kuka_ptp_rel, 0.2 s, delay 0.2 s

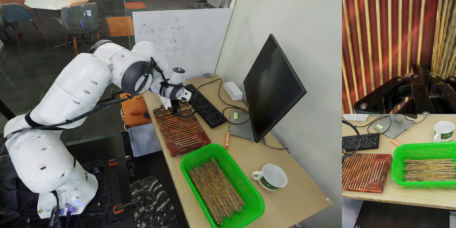R joints 27 52 7 -95 -11 146 36, 557 372 45, 0 0 -100, -6 100 0, 9. Camera 249 -327 875, 25 62 -74, 95 -31 6

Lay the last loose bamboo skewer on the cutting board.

PTP_REL {A1 -1.90, A2 -6.40, A3 0.98, A4 -4.01, A5 0.66, A6 -2.32, A7 -1.01}
GRIP(48.9)
